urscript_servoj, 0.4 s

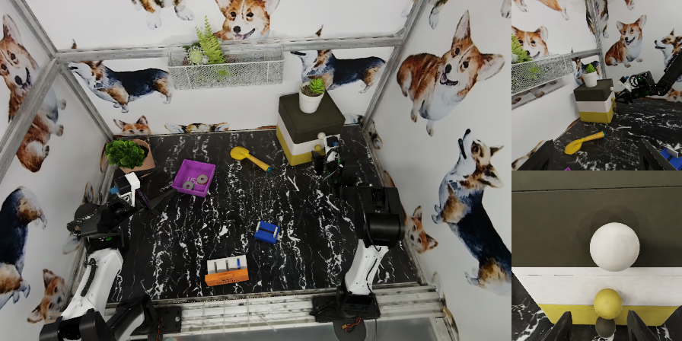R joints -8 111 53 43 -20 -5, 524 -306 119, 93 25 -26, 25 -97 -1, 49. L joints 10 62 33 50 66 -10, 295 200 333, 53 -84 15, -82 -55 -17, 76. Camera -110 -26 954, 56 -3 -83, -6 -100 -1
servoj([-0.1446, 1.9405, 0.9256, 0.7526, -0.3567, -0.0885]) # right
rq_move(122) # right
servoj([0.1669, 1.0855, 0.5771, 0.8787, 1.1509, -0.1662]) # left
rq_move(49) # left

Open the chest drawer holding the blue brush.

servoj([-0.1623, 1.7567, 0.9415, 0.5093, -0.3539, -0.0989]) # right
rq_move(119) # right
rq_move(47) # left
